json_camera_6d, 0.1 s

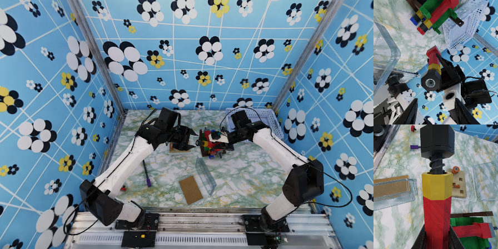R 135 106 801, -75 39 54, -12 -87 47, 26. L 34 73 714, 75 22 62, 24 -97 6, 44. Camera 896, 0 -64 -77
{"right": {"position": [0.135, 0.106, 0.801], "rotation": [-0.655, -0.288, -0.699, -0.119, -0.874, 0.472], "gripper": 0.026}, "left": {"position": [0.034, 0.073, 0.714], "rotation": [-0.612, -0.104, 0.784, 0.239, -0.969, 0.057], "gripper": 0.044}}

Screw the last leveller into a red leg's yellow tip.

{"right": {"position": [0.135, 0.106, 0.801], "rotation": [-0.656, -0.288, -0.698, -0.119, -0.873, 0.473], "gripper": 0.000}, "left": {"position": [0.045, 0.079, 0.728], "rotation": [-0.567, -0.256, 0.783, 0.341, -0.938, -0.060], "gripper": 0.045}}
